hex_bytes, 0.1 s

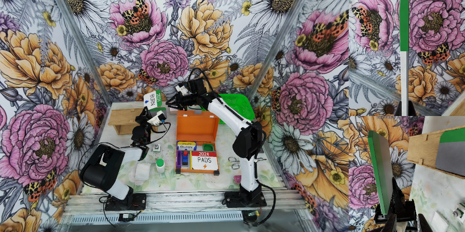R -28 574 571, -91 40 13, 42 89 18, 25. L -155 597 558, -5 -25 97, 37 90 25, 4. Camera 881, 0 76 65, 100 0 0

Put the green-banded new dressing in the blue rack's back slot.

7F78048258027FB80AB98800800800800800800FFF
